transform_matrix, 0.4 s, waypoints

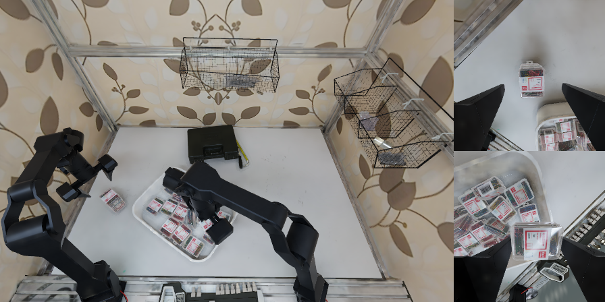R 178 6 157, -3 -3 -100, -78 -63 4, 61. L 314 417 128, 1 -2 -100, 80 -60 2, 79. Camera -57 -56 791, 64 1 -77, 1 -100 0
right matrix: 0.630 -0.776 -0.028 0.178 -0.777 -0.629 -0.034 0.006 0.009 0.043 -0.999 0.157; gripper: 0.061
left matrix: 0.603 0.798 0.007 0.314 0.798 -0.603 -0.017 0.417 -0.010 0.016 -1.000 0.128; gripper: 0.079

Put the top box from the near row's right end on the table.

right matrix: 0.208 -0.977 -0.053 0.274 -0.978 -0.208 -0.018 -0.103 0.007 0.056 -0.998 0.111; gripper: 0.054
left matrix: 0.603 0.797 0.006 0.314 0.797 -0.603 -0.017 0.417 -0.010 0.015 -1.000 0.128
